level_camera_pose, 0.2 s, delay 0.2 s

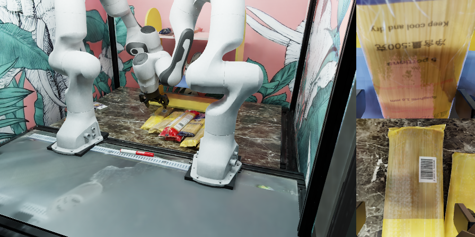R -109 522 1306, 14 86 49, 96 0 -28, 85. L -80 433 1540, 21 87 46, -93 3 36, 85. Camera 598, 0 41 91, 100 0 0
R473630576514586549596500472085 L480608635521587546407503536085

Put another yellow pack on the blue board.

R473633577515585550596500472085 L479606631521587545407503536085
